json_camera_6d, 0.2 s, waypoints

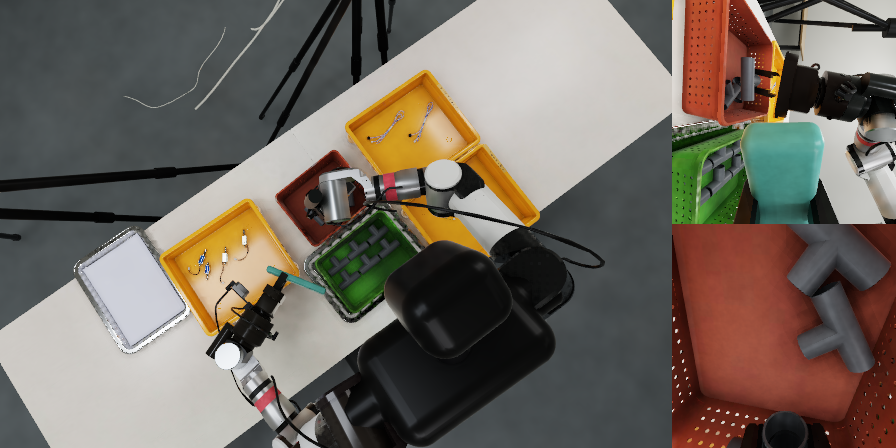R -43 -47 1191, -16 9 98, 71 70 5, 22. L -149 150 1067, 35 -89 29, 7 -28 -96, 28. Camera 1271, 0 -11 -99
{"right": {"position": [-0.043, -0.047, 1.191], "rotation": [0.682, -0.709, 0.178, 0.714, 0.699, 0.047], "gripper": 0.022}, "left": {"position": [-0.149, 0.150, 1.067], "rotation": [-0.934, -0.354, 0.038, 0.068, -0.280, -0.958], "gripper": 0.028}}

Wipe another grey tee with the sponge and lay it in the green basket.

{"right": {"position": [-0.024, -0.055, 1.143], "rotation": [0.525, -0.831, 0.185, 0.836, 0.544, 0.069], "gripper": 0.000}, "left": {"position": [-0.099, 0.108, 1.073], "rotation": [-0.921, -0.387, 0.038, 0.073, -0.269, -0.960], "gripper": 0.000}}
